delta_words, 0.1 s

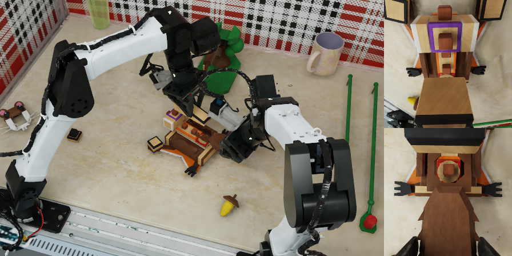R 100 855 653, -40 87 31, 61 0 79, 60. L 5 798 723, 21 97 -15, 61 -1 79, 31. Camera 952, 0 77 64, 100 0 0

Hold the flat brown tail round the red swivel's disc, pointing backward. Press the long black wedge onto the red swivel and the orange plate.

R left 1 down 6 away 1 tipaway 0 close 41 L down 3 away 1 tipnear 1 close 31
